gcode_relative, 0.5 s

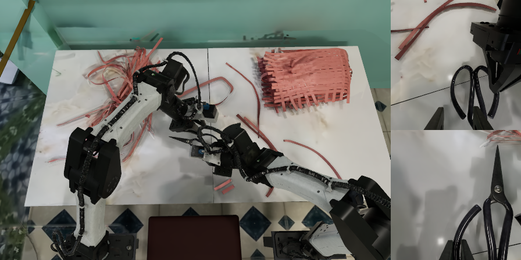R 257 -9 63, 23 63 -74, 97 -16 17, 8. L 335 6 118, -25 -64 -73, -95 30 7, 30. Camera 29 28 888, 36 -1 -93, -1 -100 0

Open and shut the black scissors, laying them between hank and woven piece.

T1 G91 G1 X0.0 Y0.0 Z0.0 A0.0 B0.0 C0.0 S0.0
T2 G91 G1 X-2.3 Y-4.8 Z-11.7 A0.0 B0.0 C0.0 S30.0
